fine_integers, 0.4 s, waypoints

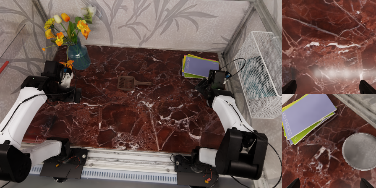R 335 -365 137, 62 -24 -74, -59 -77 -25, 83. L 233 297 162, 37 -1 -93, 0 -100 1, 89. Camera -162 -43 860, 53 2 -85, 6 -100 2
33537,-36485,13713,-27278,10701,-11266,8281,23297,29691,16238,30775,97,5906,8943

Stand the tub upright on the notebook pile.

30882,-39769,13184,-29088,7053,-12553,9002,23285,29691,16219,30769,93,5899,9034
